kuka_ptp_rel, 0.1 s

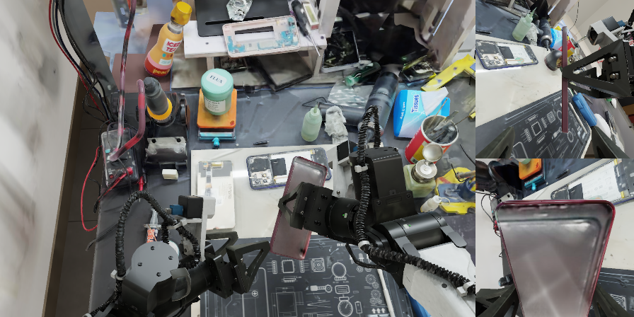R joints 11 77 51 -28 -23 32, 320 -101 132, 45 48 -76, -9 -82 -57, 72. L joints -30 72 20 33 24 -38, 268 -6 136, 53 -79 -31, -45 -57 69, 77. Camera 61 17 811, 47 -2 -88, -5 -100 0

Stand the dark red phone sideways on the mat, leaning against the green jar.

R: PTP_REL {A1 0.03, A2 0.09, A3 0.09, A4 0.10, A5 -0.01, A6 -0.07}
R: GRIP(31.0)
L: PTP_REL {A1 -0.16, A2 0.04, A3 0.09, A4 -0.07, A5 -0.30, A6 -0.05}
L: GRIP(76.0)
